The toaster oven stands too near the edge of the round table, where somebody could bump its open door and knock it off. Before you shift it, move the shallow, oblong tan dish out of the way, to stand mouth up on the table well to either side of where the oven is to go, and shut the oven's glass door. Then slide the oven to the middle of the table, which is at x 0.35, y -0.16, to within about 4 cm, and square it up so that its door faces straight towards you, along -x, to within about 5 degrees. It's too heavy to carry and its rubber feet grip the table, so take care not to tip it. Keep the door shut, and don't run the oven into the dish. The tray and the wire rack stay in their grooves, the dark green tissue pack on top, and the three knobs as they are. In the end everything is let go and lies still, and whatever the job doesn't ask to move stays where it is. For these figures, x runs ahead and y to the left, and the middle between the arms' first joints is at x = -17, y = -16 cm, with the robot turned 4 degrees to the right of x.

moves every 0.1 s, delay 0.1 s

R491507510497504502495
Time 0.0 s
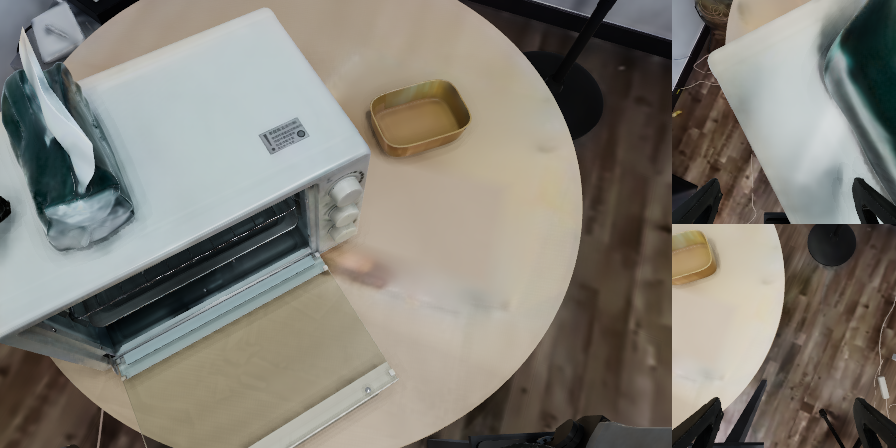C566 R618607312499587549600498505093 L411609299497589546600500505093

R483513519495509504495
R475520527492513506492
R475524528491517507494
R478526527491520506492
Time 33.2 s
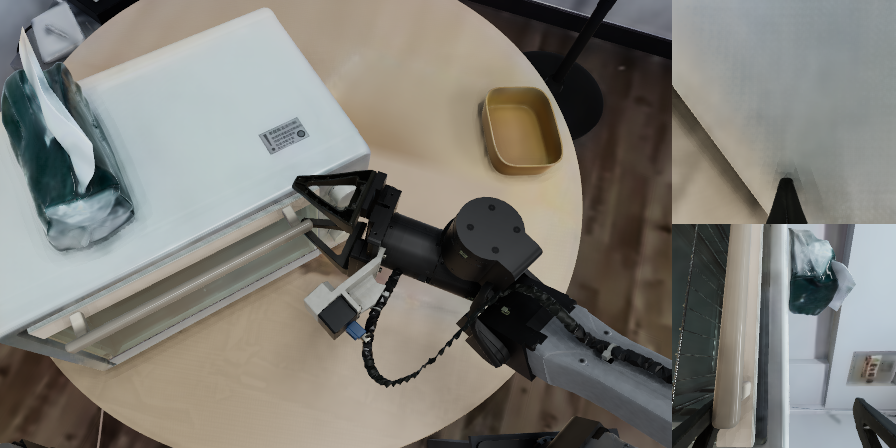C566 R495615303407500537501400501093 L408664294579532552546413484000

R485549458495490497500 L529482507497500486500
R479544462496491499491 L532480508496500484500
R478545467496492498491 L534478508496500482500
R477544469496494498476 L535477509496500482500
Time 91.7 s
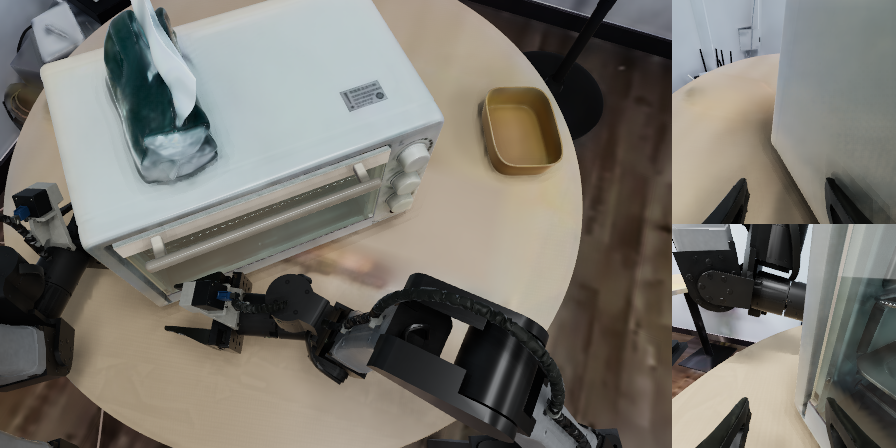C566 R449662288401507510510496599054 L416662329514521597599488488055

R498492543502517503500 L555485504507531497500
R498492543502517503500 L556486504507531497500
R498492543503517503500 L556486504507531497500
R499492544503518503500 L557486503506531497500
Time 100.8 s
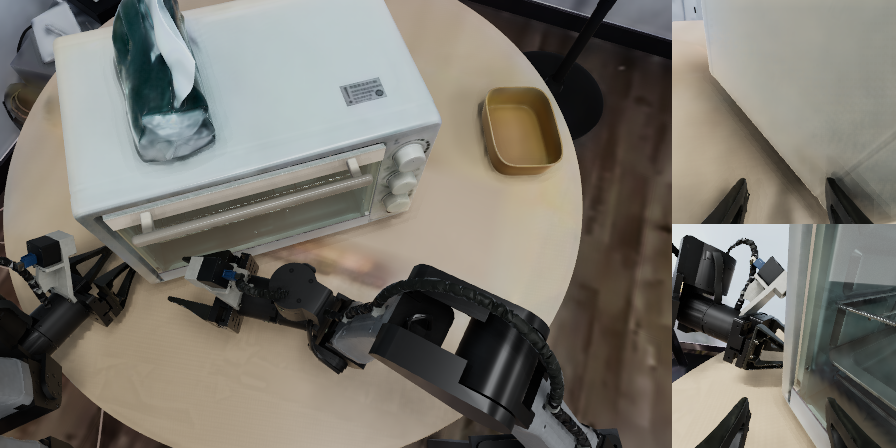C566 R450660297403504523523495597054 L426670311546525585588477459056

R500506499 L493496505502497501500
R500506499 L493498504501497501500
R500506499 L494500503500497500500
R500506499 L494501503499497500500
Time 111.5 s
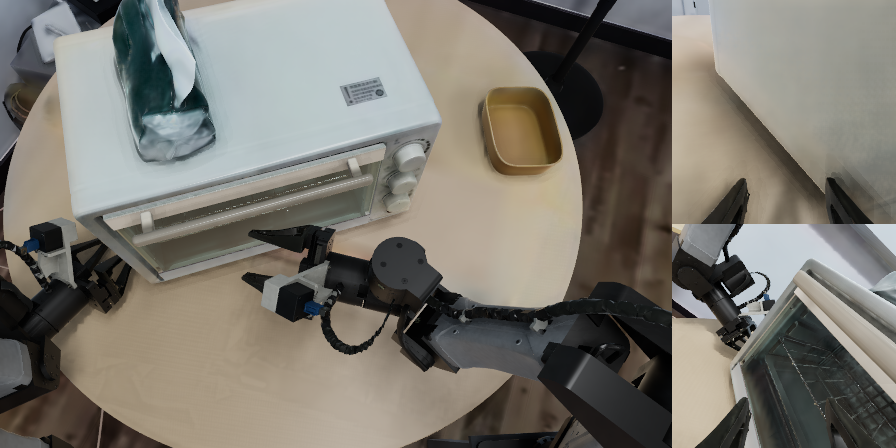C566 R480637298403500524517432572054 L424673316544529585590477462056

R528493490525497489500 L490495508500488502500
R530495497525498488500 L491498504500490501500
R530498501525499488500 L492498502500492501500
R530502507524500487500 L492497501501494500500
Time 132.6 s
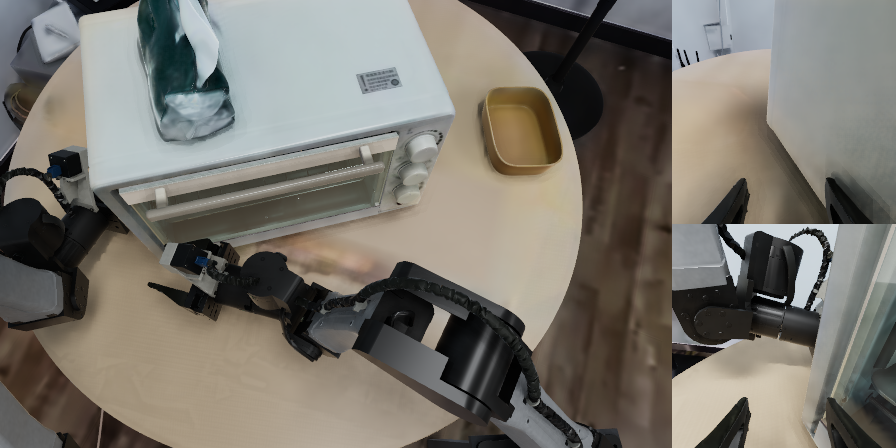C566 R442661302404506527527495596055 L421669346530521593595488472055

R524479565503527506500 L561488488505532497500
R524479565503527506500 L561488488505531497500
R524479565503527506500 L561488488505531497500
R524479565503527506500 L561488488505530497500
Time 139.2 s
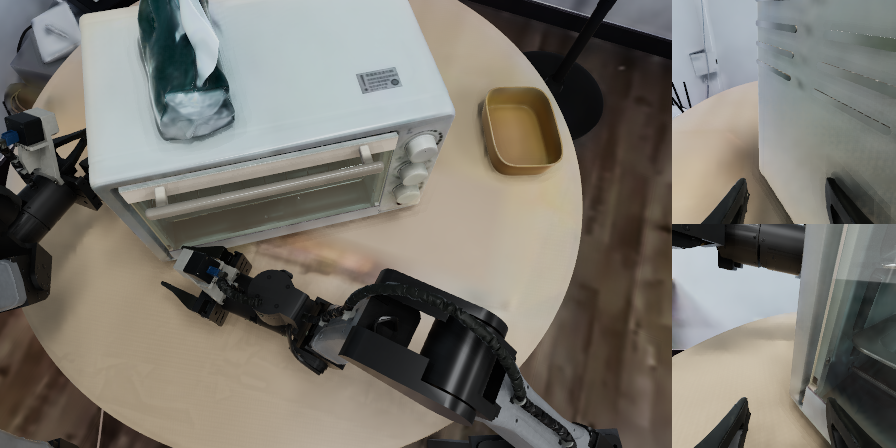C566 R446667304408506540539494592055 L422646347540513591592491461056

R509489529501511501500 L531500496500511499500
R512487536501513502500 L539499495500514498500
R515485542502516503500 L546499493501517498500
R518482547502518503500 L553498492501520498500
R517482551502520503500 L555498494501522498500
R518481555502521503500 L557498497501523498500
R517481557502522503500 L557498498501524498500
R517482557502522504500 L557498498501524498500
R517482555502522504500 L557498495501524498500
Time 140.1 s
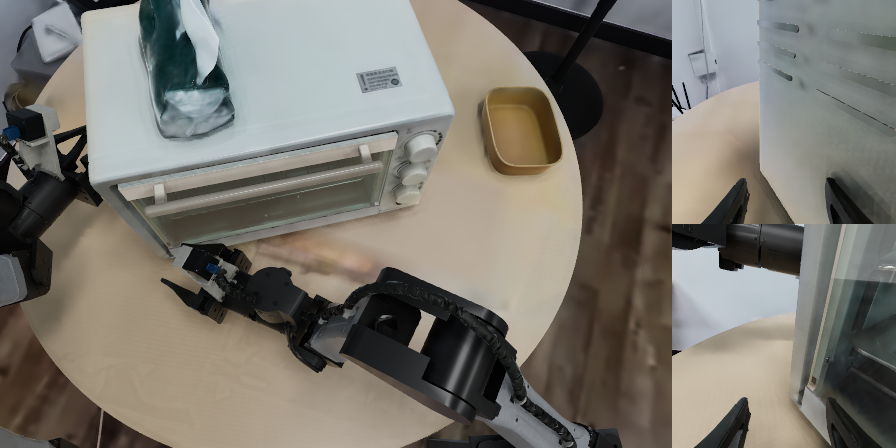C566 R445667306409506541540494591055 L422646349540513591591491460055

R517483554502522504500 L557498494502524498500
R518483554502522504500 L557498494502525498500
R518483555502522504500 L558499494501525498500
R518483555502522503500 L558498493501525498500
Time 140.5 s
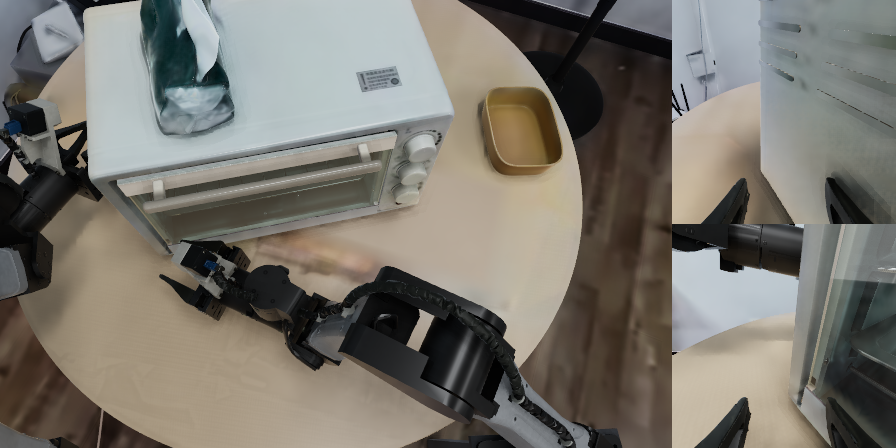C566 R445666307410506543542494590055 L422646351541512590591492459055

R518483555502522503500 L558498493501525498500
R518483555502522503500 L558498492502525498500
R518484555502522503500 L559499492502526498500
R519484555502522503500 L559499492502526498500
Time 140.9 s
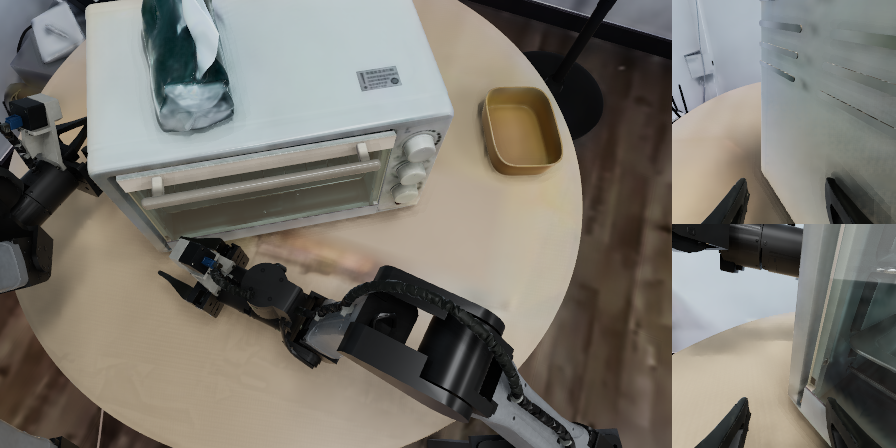C566 R444666308410506544543494590055 L422646353542512590591492458055

R519483555502522503500 L559499492501526498500
R519484555502522503500 L559499491501526498500
R519484555502522503500 L560499491501526498500
R520484556502523503500 L560499491501526498500
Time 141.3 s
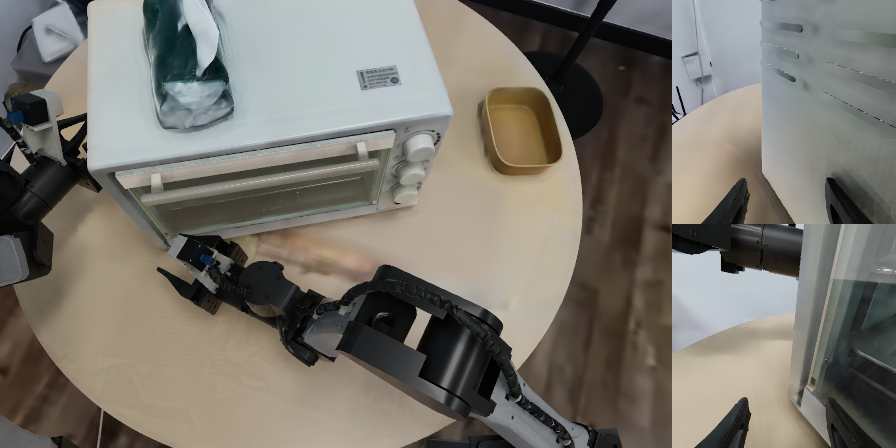C566 R444666310411506545545494589055 L422646354543512589590492457055

R520484556502523503500 L560499491501526498500
R520484556502523503500 L561499491501527498500
R521484556502523503500 L560499490501527498500
R521484556502523503500 L561500490501527497500
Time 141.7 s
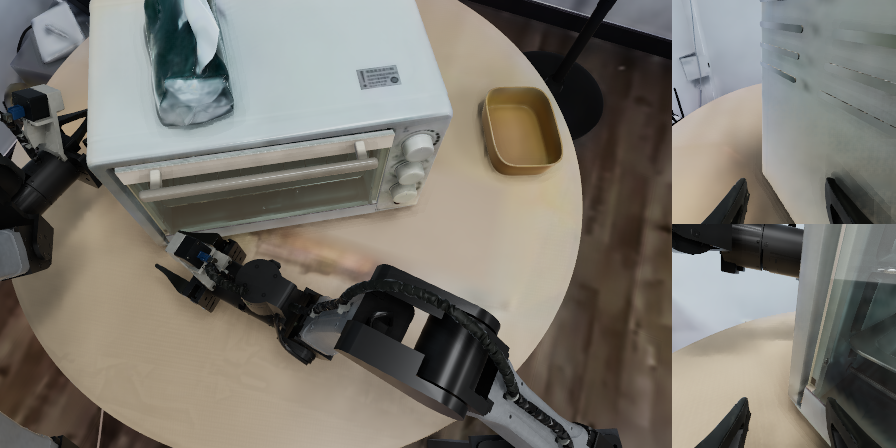C566 R443666311412506547547494588055 L422646356545512589589492456055

R521484556502523503500 L561500489501527497500
R522484556502523503500 L561500489501527497500
R522484556502523503500 L561500489501527498500
R522484556502523503500 L562500489501527498500
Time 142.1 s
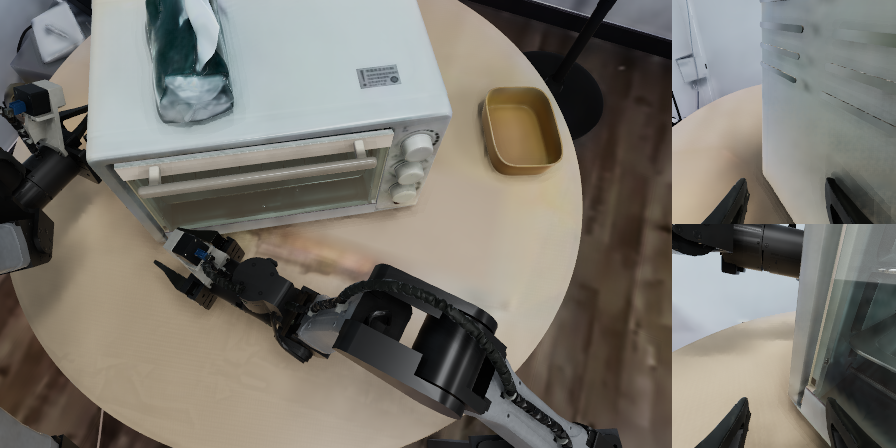C566 R442666312413506548548494587055 L422646358546511588589493454055

R522484556502523503500 L562500489501527498500
R523484556502523503500 L562500489501527497500
R523484556502523503500 L562500488501527497500
R524484557502523503500 L562501488501527497500
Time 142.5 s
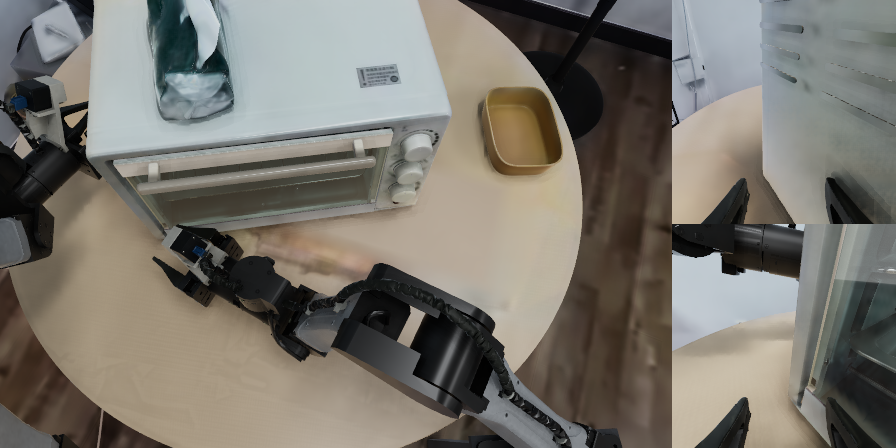C566 R442666313414506550550494587055 L422646359547511587588493453055

R524484557502523503500 L563500488501527498500
R524484557501523503500 L563500488500527498500
R524484557502522503500 L563501488500527498500
R521487546501518502500 L553501485500522498500
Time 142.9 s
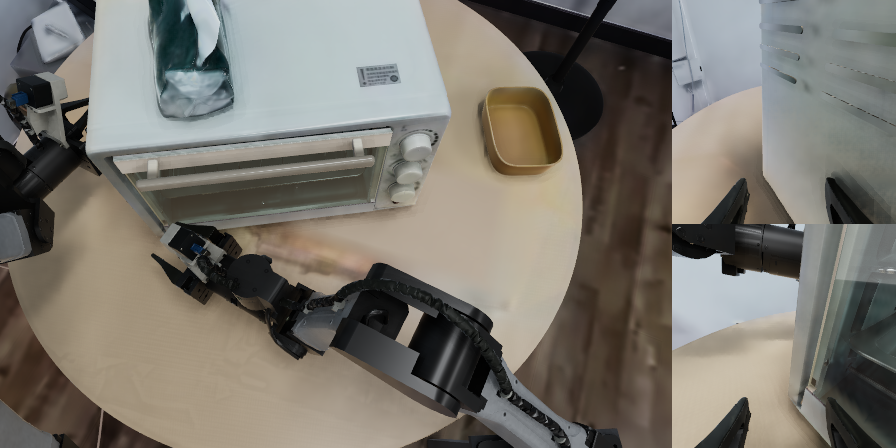C566 R441666315414506551551494586055 L422646361549511587587493452055

R517489534501514502500 L543502483500517498500
R514491525501511501500 L534502482500513498500
R511493518500508501500 L527502483500510498500
R509495513500506501500 L522502484499508498500
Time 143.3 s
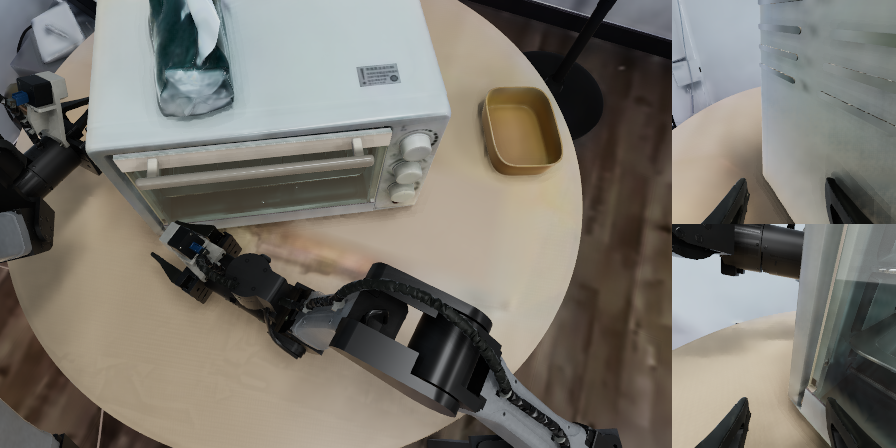C566 R441666315415506552551494586055 L422646361549510587587494451055

R508496511500505500500 L520502486498507498500
R507496508500504500500 L515501487498505499500
R506497504500503500500 L512500489498504499500
R504497502499501500500 L509500490499503499500
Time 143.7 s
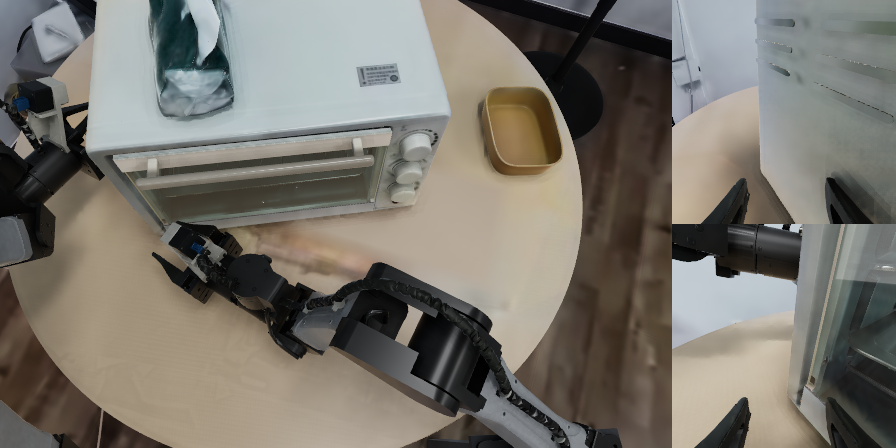C566 R442667315415506552552494585055 L422647359549510586587493451055

R502496499 L506500491499502499500
R499495496500499500500 L504500491499500499500
R498495493500498500500 L501499492
R497495491499497500500 L498497493500498500500
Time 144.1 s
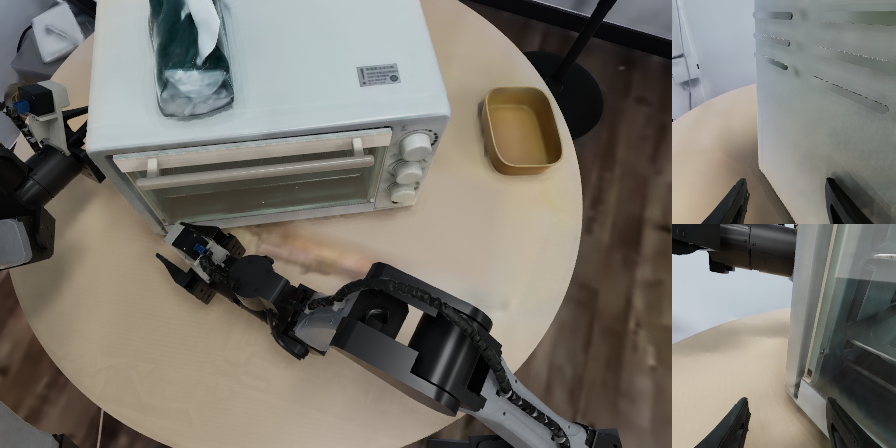C566 R443668315415507553552494585055 L423648358550511586587492451056

R496494491500497501500 L499496495
R495493492500496501500 L499496495
R495492491500496501500 L499496496
R495492491500496501500 L499496496
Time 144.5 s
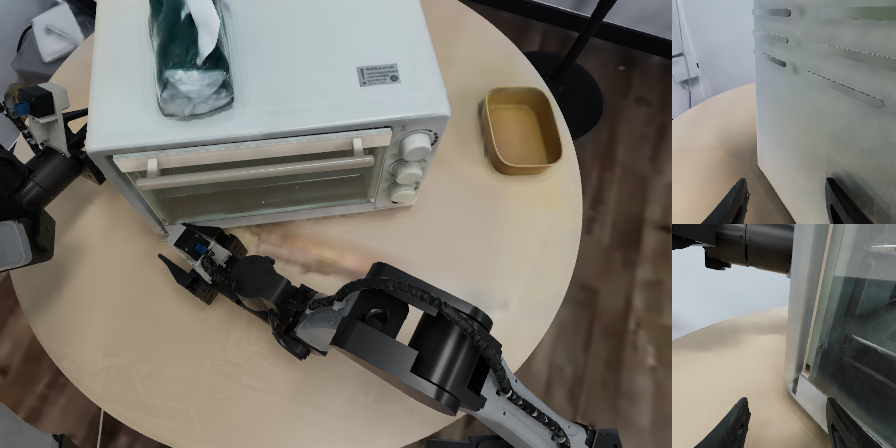C566 R443669315415508553552493585055 L423648358550511586587492451056

R495492491500496501500 L499496496
R494491491500496501500 L499496496
R494491492500497501500 L499496497
R495491492500497501500 L499496499
R495491493 L499498500
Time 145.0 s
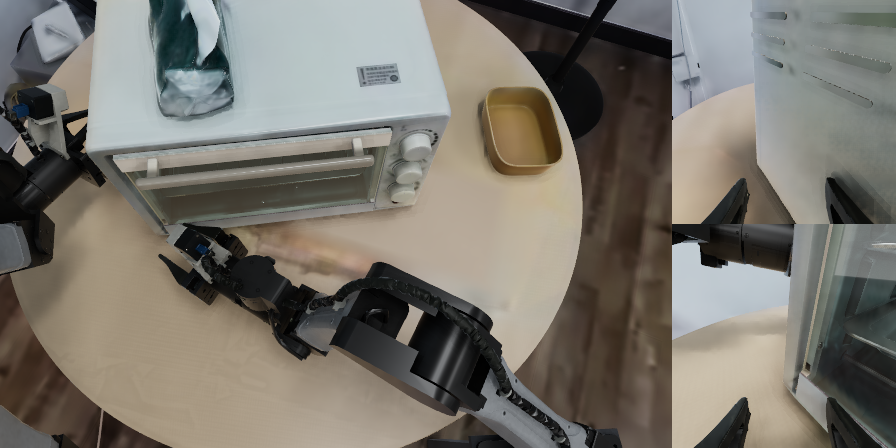C566 R443669315415508553552493585055 L423648357549511586587492451056

R497491496
R498491498
R498491498
R499495499
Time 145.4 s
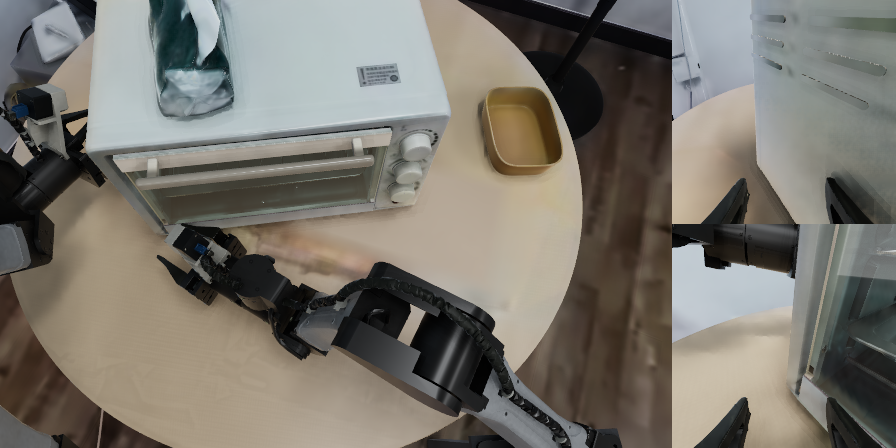C566 R443668315415508551551494586055 L423647357549511586587492452056

hold
R499502499
R499502499
R500502499
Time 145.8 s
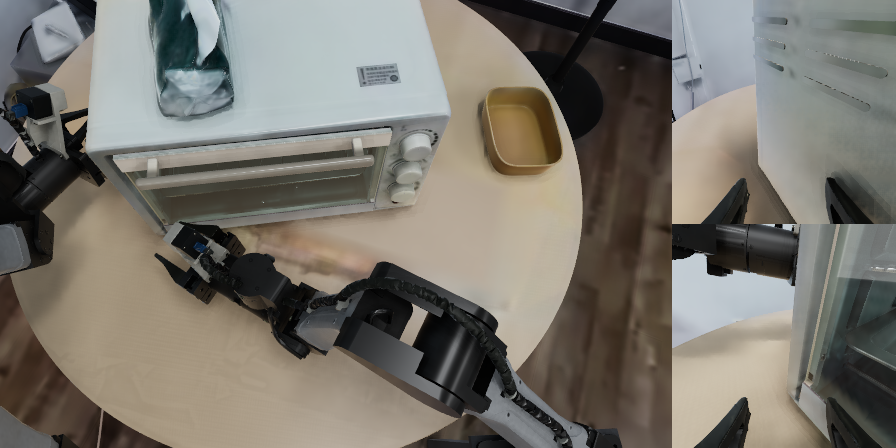C566 R443667314414507551551494586055 L422647357548511587588493452056

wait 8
R507498490 L490499492
R514496479 L481497484
R519487472501500501510 L474493477500501499509
R519472473502501504510 L472488474500501500509
R518462480503502507519 L479487474500503500519
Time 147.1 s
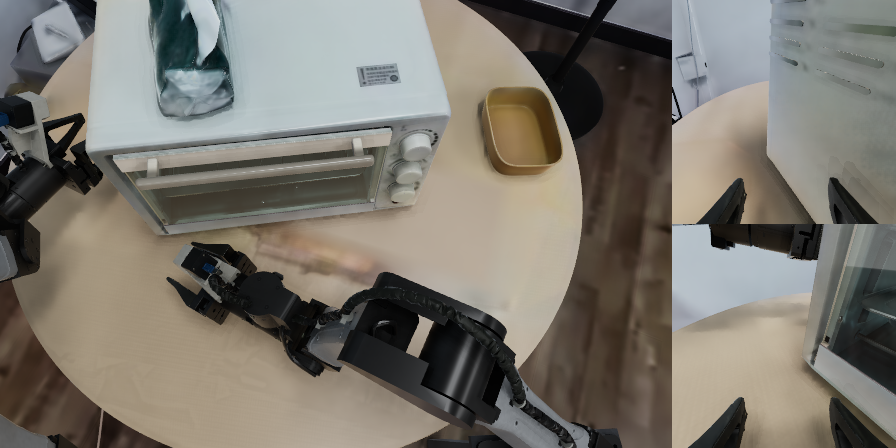C566 R448670305414514548548494587064 L414646352546511588589492455064

R517463486503503507514 L486491475500504500515
R515470490503503506507 L491495478499504500508
R510480496502503504500 L496501485498504500500
R508484497502502504514 L497500488498504500515
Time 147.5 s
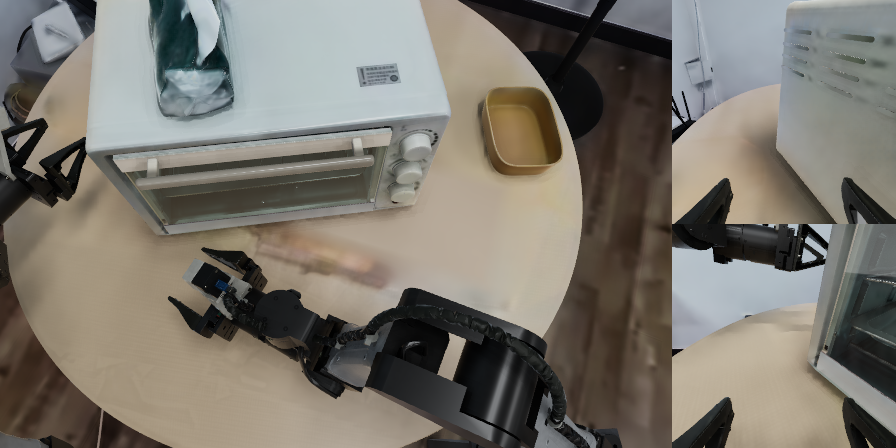C566 R453662299413510549549494587078 L409642345546510588589492454078

R507485497502502503514 L497500489498503500515
R508484496502502503508 L495499488499503500508
R506482496502502504500 L495499489
R505482497502502504500 L496500490
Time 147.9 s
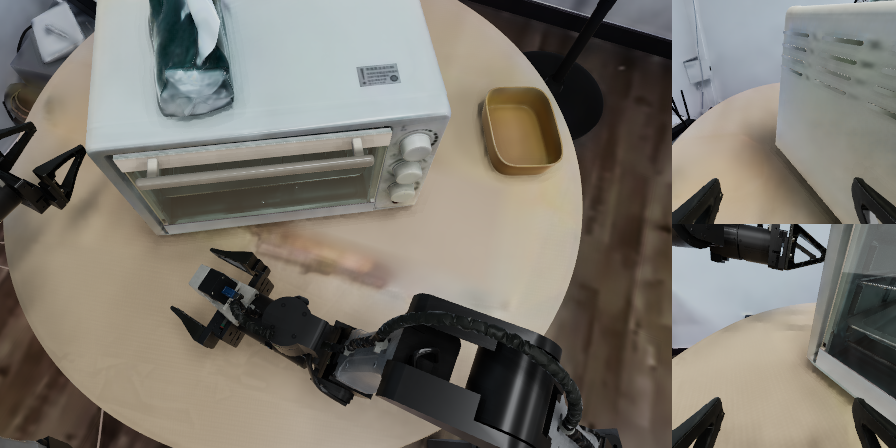C566 R455661298414511549549494587092 L408641343547510588588492454092

R506485498502502503500 L497500490
R506486498501502503500 L497500490
R505487499501502503500 L497500492
R503488500501502503500 L499501494
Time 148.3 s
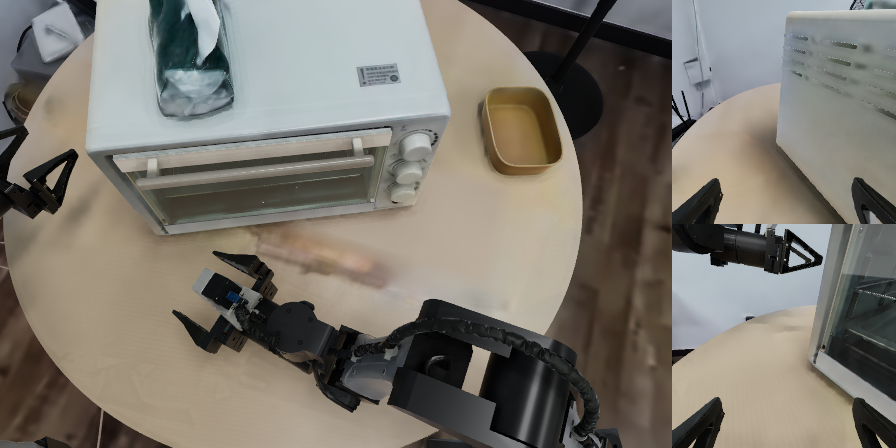C566 R457659296414510549549494587092 L406640341547509588588492453092

R502490502501502503500 L501502496
R501492503501502503500 L501503496
R501492503501502503500 L501502497
R501492503501502503500 L501502497
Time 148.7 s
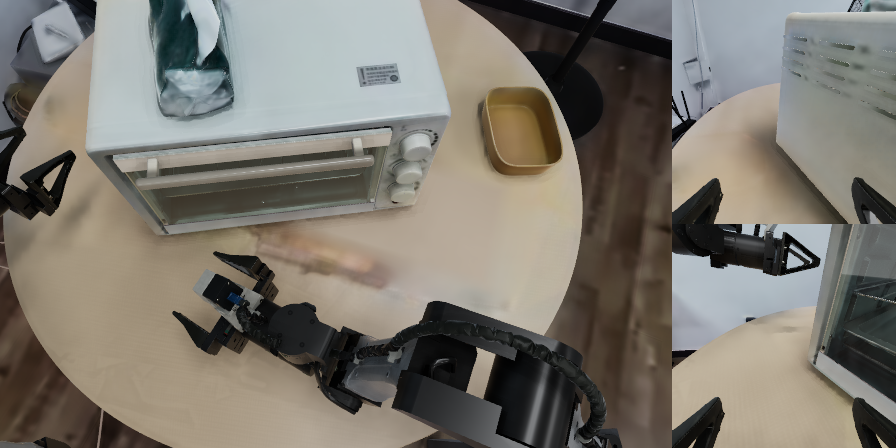C566 R457658296414509550549494587092 L406640340548509587588492453092

R501492502 L500502497
R500494501 L500501498
R500496501
R500498500
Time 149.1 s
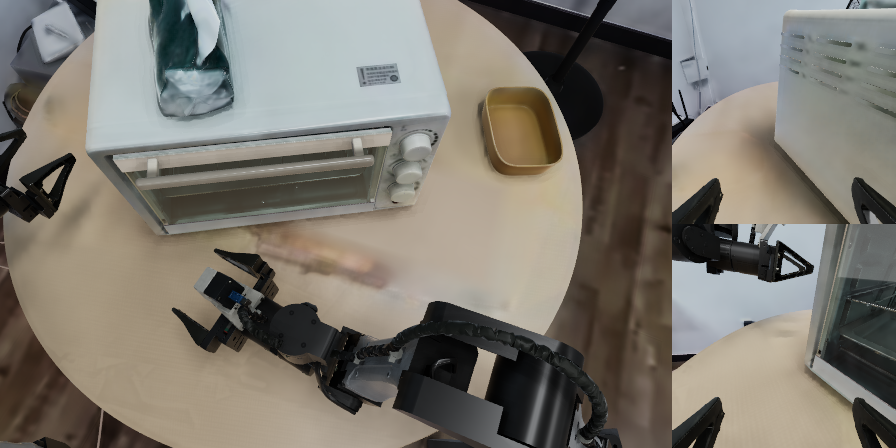C566 R457657296414507551551494586092 L406640340549510587587492452092

hold
hold
hold
hold
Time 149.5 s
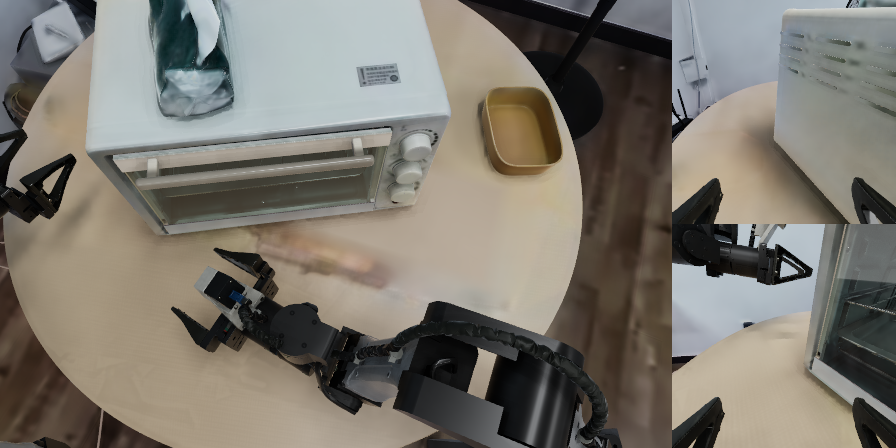C566 R457656296414507551551494586092 L406640339549510586587492451092

hold
hold
hold
hold
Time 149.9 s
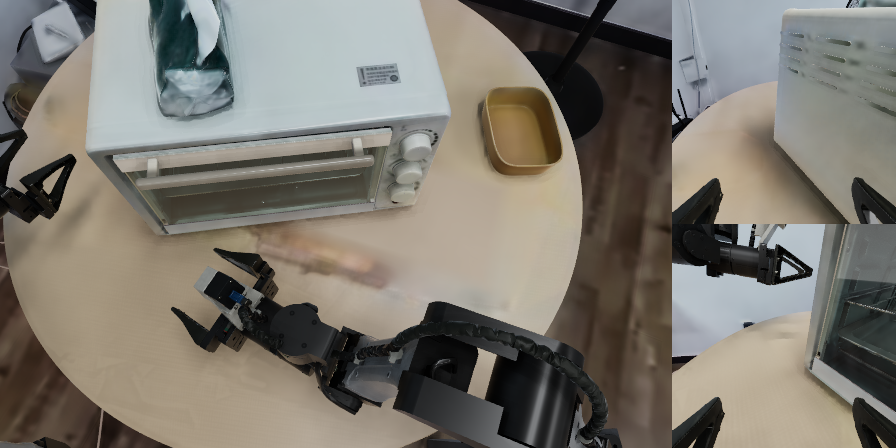C566 R457656296414507551551494586092 L406640339549510586587492451092

hold
hold
hold
hold
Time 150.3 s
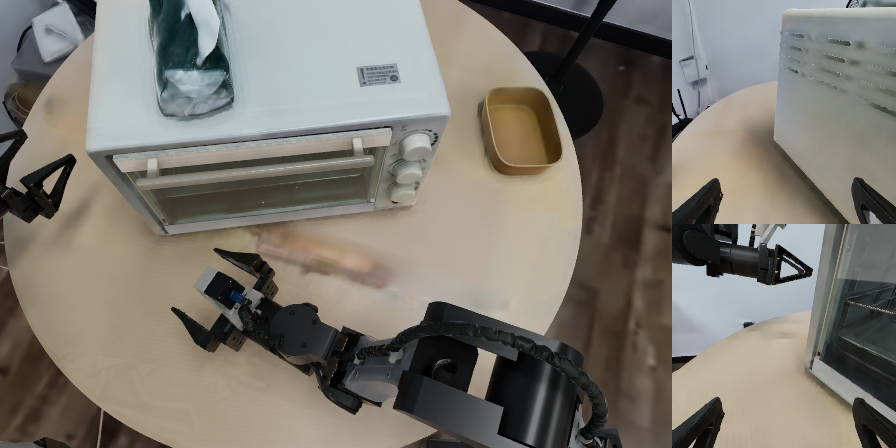C566 R457656296414507551551494586092 L406640339549510586587492451092

hold
hold
hold
hold
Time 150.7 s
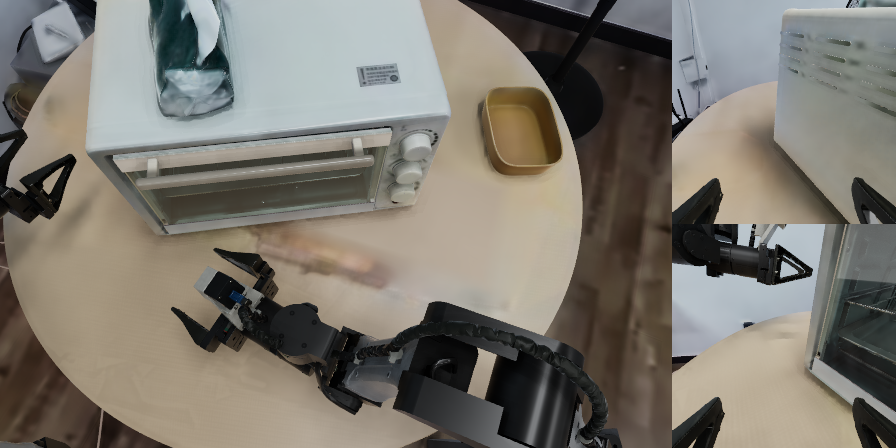C566 R457656296414507551551494586092 L406640339549510586587492451092

done
